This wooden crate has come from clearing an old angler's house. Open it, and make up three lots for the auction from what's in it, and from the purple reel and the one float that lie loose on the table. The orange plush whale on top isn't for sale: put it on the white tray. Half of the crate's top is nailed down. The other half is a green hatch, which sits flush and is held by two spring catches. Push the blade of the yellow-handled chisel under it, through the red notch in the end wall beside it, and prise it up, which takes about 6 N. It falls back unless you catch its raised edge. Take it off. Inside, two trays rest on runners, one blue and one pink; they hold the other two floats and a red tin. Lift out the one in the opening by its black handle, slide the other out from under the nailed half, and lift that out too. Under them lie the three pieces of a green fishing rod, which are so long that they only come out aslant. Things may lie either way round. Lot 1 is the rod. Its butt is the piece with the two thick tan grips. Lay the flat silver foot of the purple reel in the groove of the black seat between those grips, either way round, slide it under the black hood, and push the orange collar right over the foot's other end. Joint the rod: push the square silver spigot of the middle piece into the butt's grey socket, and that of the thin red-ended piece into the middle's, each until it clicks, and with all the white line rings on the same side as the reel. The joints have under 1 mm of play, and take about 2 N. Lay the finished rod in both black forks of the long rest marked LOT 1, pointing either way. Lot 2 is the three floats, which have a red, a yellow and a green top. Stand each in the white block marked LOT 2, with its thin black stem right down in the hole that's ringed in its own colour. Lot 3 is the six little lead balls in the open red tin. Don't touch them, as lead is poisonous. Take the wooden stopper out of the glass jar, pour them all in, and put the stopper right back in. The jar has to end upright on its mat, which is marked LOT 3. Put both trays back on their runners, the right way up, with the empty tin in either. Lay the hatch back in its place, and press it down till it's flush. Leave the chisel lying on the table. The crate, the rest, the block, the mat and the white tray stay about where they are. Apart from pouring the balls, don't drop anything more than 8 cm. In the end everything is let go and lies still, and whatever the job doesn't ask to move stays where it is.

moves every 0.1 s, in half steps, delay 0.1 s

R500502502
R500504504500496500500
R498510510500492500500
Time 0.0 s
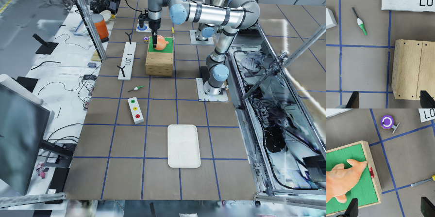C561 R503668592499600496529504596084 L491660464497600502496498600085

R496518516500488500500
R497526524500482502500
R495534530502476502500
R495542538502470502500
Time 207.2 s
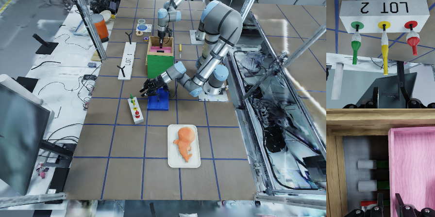C561 R503735555500600500496499400017 L469700388419549469536500407033

R501502528506500500500
R501500526506500500500
R501500528506500500500
R501500528508500500500
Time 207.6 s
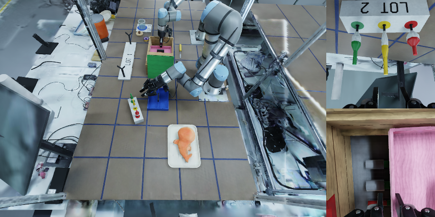C561 R503735558500600502496502400017 L469700388419549469536500407033

R501500526506500500500
R501502524506500500500
R501502522
R501502520506500500500
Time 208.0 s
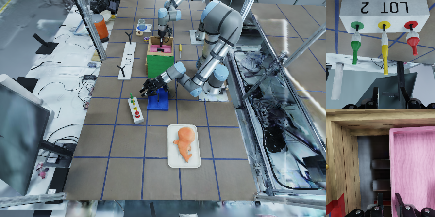C561 R503735561500600504496504400017 L469700388419549469536500407033

R500500518
R500500518
R498500516
R498500514504500500500
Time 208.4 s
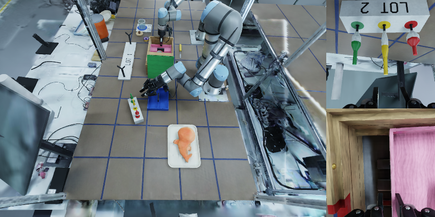C561 R503735563500600506496506400017 L469700388419549469536500407033

R498500514
R500502512
R500500512
R500502512504502500500
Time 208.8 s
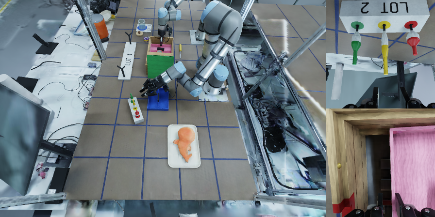C561 R503735564500600507496507400017 L469700388419549469536500407033

R500500512
R500500512
R500500510
R500500510
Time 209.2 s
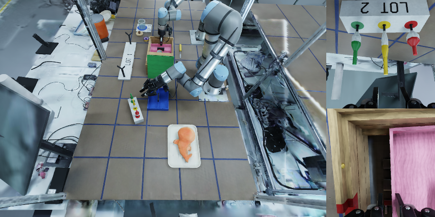C561 R503735565500600509496509400017 L469700388419549469536500407033

R500502510502500500500
R500502512
R500502510
R498500508
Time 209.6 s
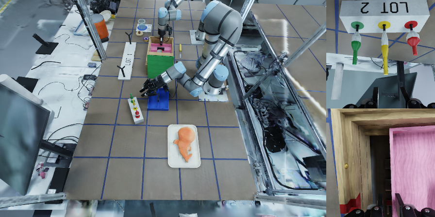C561 R503735566500600509496509401017 L469700388419549469536500407033

R498500506
R498500504
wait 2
R498474498
R498448494
R498430484498500500500
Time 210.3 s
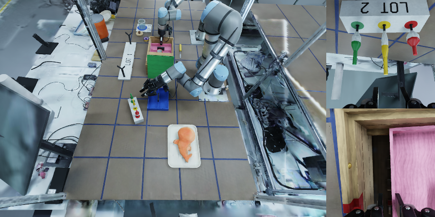C561 R503735567500600510496510401017 L469700388419549469536500407033

R497422476
R499428462494500500500
R499434450492500500500
R499448446492500500500
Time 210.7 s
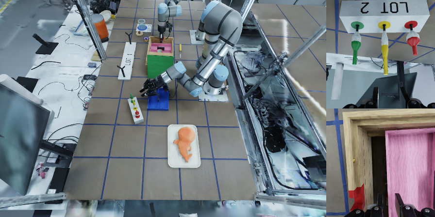C561 R503726565500600509496509400017 L469700388419549469536500407033

R499458446492500500500
R499468448494500500500
R499474452
R499478454494500500500
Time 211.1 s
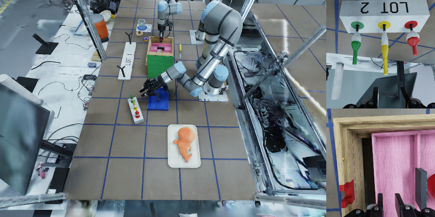C561 R503721559500600506495506400017 L469700388419549469536500407033

R499482458
R499484462
R499488470
R499490474
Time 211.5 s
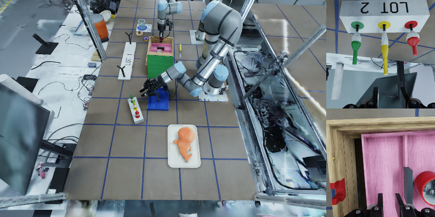C561 R503718554500600504495504400017 L469700388419549469536500407033

R499492476496500500500
R499492476
R499492476
R499492476
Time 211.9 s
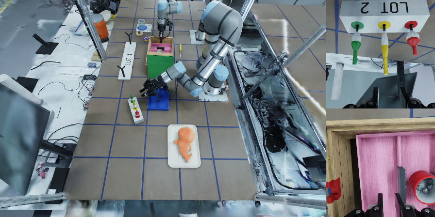C561 R503717552500600503495503400017 L469700388419549469536500407033

R499492478
R499494480
R500494482498498498500
R500496482
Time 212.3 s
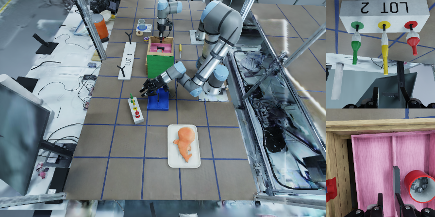C561 R502716549500600502495502400017 L469700388419549469536500407033

R500496484
R500496486
R500496486498500500500
R500496488
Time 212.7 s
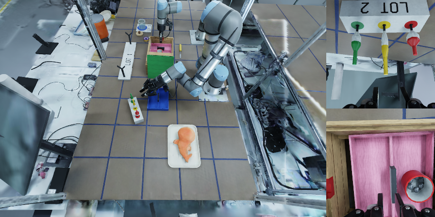C561 R502715548500600502496502400017 L469700388419549469536500407033

R500496488
R500498488
R500498488
R500498488
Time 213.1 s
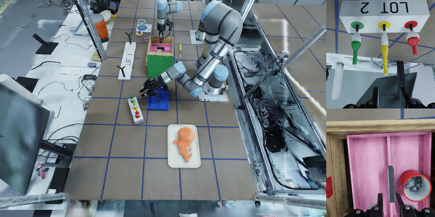C561 R502715547500600501495501400017 L469700388419549469536500407033

R500498488
R500498488498500500500
R502498488
R502498488
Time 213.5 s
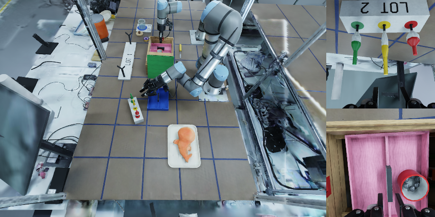C561 R502714546500600501495501400017 L469700388419549469536500407033

R500498490
R500498492
R500498494
R500500494
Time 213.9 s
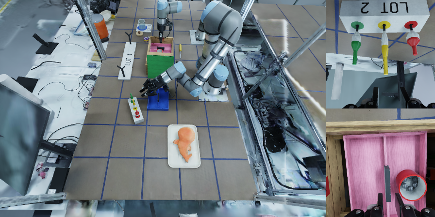C561 R502714545500600500495500400017 L469700388419549469536500407033

R500500494
R500500496
hold
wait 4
R506512500500500500510
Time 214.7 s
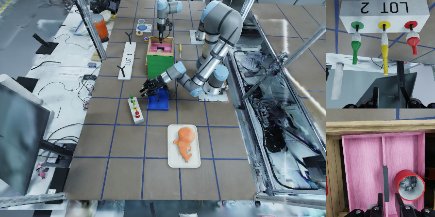C561 R502714544500600500495500400017 L469700388419549469536500407033

R512522500500500500510
R518532500500500500511
R522540499500500500510
R524542499
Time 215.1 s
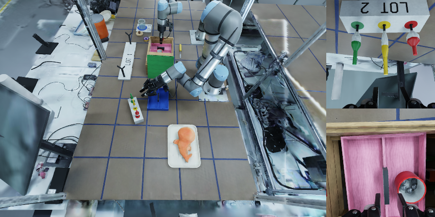C561 R503716544500600500495500400025 L469700388419549469536500407033

R520534499
R518534502
R516532502
R514534502
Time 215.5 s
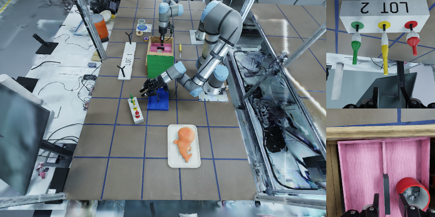C561 R505720544500600500495500400027 L469700388419549469536500407033

R510526500
R508526500
R506526500
R504526500
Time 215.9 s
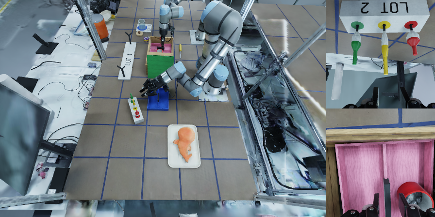C561 R507723544500600500495500400027 L469700388419549469536500407033

R504526500
R502522500
R502522500
R502520502
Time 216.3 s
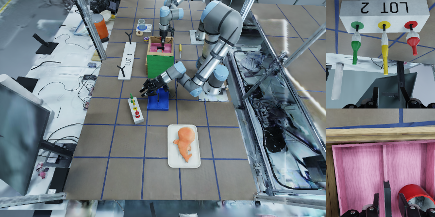C561 R507726544500600500495500400027 L469700388419549469536500407033

R502518502
R502518502
R502516502
R500514500
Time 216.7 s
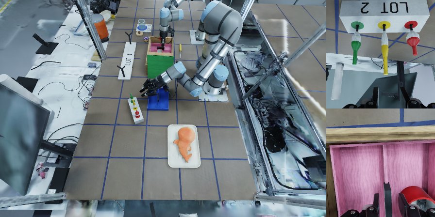C561 R507728544500600500495500400027 L469700388419549469536500407033

R500512500
R500512500
R502510502
R502510502
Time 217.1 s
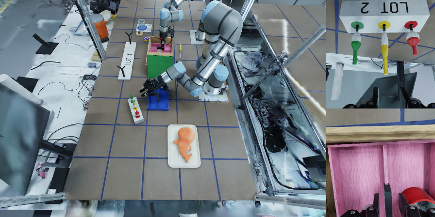C561 R507730544500600500495500400027 L469700388419549469536500407033

R502510502
R502510502
R500510502
R500510500
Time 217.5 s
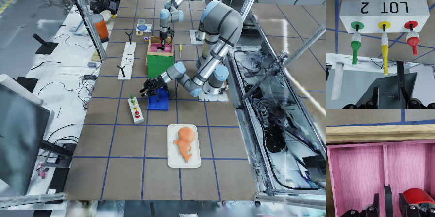C561 R507731544500600500495500400027 L469700388419549469536500407033

R500510500
R500510502
R502510502
R502510502
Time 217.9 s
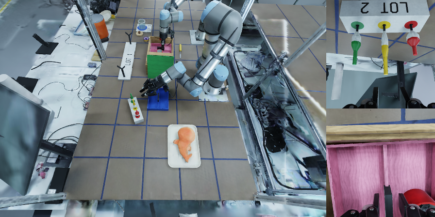C561 R507732544500600500495500400027 L469700388419549469536500407033

R502508502
R500506502
R500504502
hold
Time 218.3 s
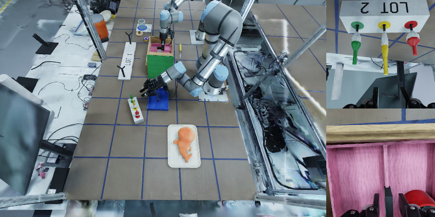C561 R507733544500600500495500400027 L469700388419549469536500407033

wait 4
R500500500500500500472
R500500500500500500472
R500500498500500500472
hold
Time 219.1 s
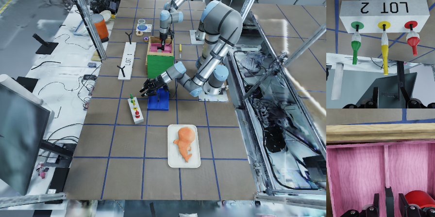C561 R507733544500600500495500400022 L469700388419549469536500407033

R500500498500500500483
R500498498500500500489
R500498500500500500489
R500498500500500500489
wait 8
R500488500
R500478500
R500466500
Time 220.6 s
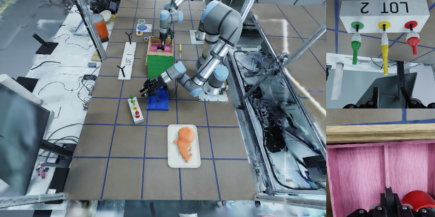C561 R507732544500600500495500400011 L469700388419549469536500407033

R500460500
R500444500
R500430500
R500408504
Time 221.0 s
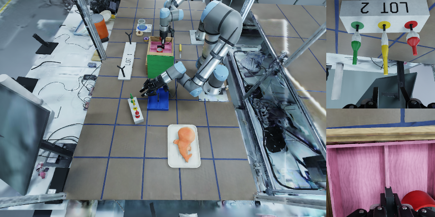C561 R507728545500600500495500400011 L469700388419549469536500407033

R502390508
R502404518
R505424528
R505446536
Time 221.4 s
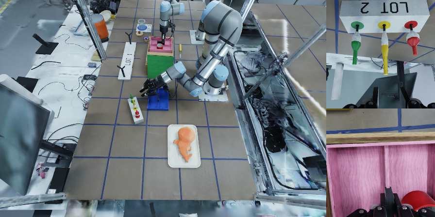C561 R508716545500600500496500400011 L469700388419549469536500407033

R505462542
R505470544
R505480534
R507488536
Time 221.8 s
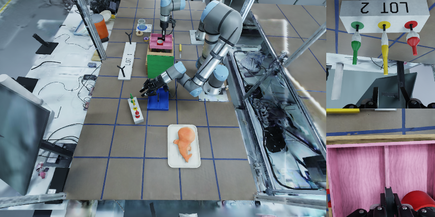C561 R508710550500600500496500400011 L469700388419549469536500407033

R507494538
R507498544
R507500548
R507502550
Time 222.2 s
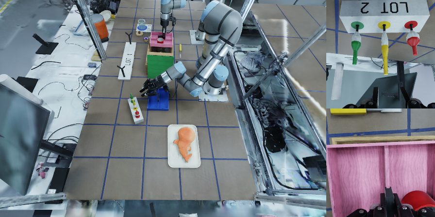C561 R509709554500600500496500400011 L469700388419549469536500407033

R507502550
R507502548
R507502548
R507502548
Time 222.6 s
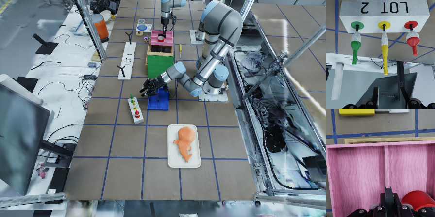C561 R510709560500600500496500400011 L469700388419549469536500407033

R507504548
R507504550
R507504550
R509502550
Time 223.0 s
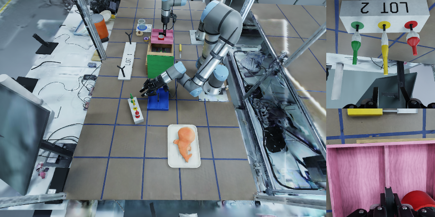C561 R510709565500600500496500400011 L469700388419549469536500407033

R509502550
R507502548
R507502548
R507502548
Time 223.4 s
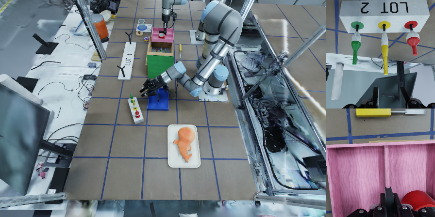C561 R511709571500600500496500400011 L469700388419549469536500407033

R509502548
R509504550
R509504550
R509504550
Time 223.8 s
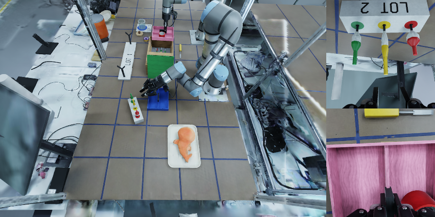C561 R512709577500600500496500400011 L469700388419549469536500407033

R509502550
R507502548
R507504548
R507508548
